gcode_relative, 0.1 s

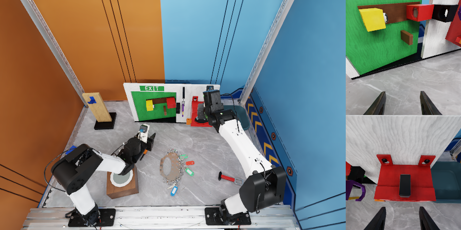R 423 -229 275, 77 -2 -63, -3 -100 0, 46. L 387 63 116, 90 -36 -24, -38 -92 -4, 48. Camera -123 -69 888, 64 0 -77, -1 -100 -1

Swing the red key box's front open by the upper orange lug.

T1 G91 G1 X0.0 Y0.0 Z0.0 A0.0 B0.0 C0.0 S45.5
T2 G91 G1 X0.1 Y-10.0 Z0.6 A-0.6 B-0.6 C-1.1 S47.7
